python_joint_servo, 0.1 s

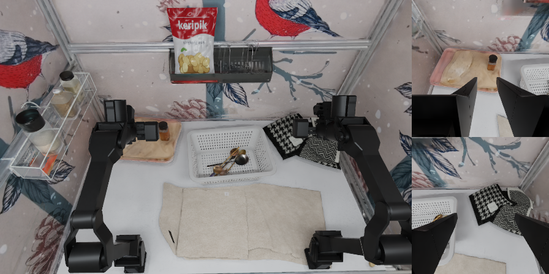R joints 0 71 75 -44 1 0, 356 -309 295, 76 -1 -65, -1 -100 0, 86. L joints 0 70 75 -44 -1 0, 356 308 293, 77 1 -64, 1 -100 -1, 28. Camera -199 71 899, 65 -1 -76, -2 -100 0
right.servo_j([-0.002, 1.239, 1.304, -0.776, 0.010, 0.006])
right.gripper.move(0.086)
left.servo_j([0.000, 1.229, 1.304, -0.767, -0.013, -0.003])
left.gripper.move(0.028)

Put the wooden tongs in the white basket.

left.servo_j([0.002, 1.224, 1.303, -0.772, -0.017, -0.007])
